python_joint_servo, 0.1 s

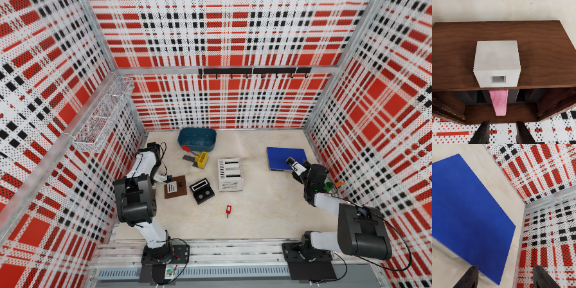R joints -9 76 23 31 0 -58, 374 -358 126, 91 -12 -39, 25 -57 78, 51. L joints 11 98 72 -63 -32 93, 287 445 106, -8 51 -86, -99 -12 2, 24. Camera -138 87 896, 65 -1 -76, -1 -100 0
right.servo_j([-0.150, 1.325, 0.409, 0.542, -0.002, -1.007])
right.gripper.move(0.051)
left.servo_j([0.185, 1.719, 1.261, -1.099, -0.555, 1.631])
left.gripper.move(0.024)

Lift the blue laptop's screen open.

right.servo_j([-0.231, 1.429, 0.412, 0.596, -0.109, -1.472])
right.gripper.move(0.050)
left.servo_j([0.185, 1.688, 1.293, -1.136, -0.541, 1.632])
left.gripper.move(0.023)
